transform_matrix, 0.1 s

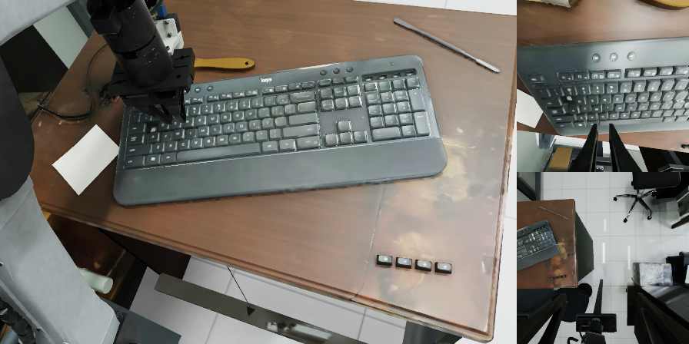R 275 -270 299, 46 1 -89, 0 -100 -2, 93. L 328 317 66, -6 -3 -100, 33 -95 1, 17. Camera 57 -1 550, 39 31 -87, 35 -92 -17
right matrix: 0.888 0.000 0.461 0.275 -0.008 -1.000 0.015 -0.270 0.461 -0.017 -0.887 0.299; gripper: 0.093
left matrix: 0.943 0.327 -0.061 0.328 0.325 -0.945 -0.032 0.317 -0.068 0.010 -0.998 0.066; gripper: 0.017

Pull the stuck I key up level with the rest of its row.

right matrix: 0.887 0.000 0.461 0.275 -0.008 -1.000 0.015 -0.270 0.461 -0.017 -0.887 0.300
left matrix: 0.929 0.370 -0.019 0.329 0.370 -0.929 0.004 0.320 -0.016 -0.010 -1.000 0.073; gripper: 0.016
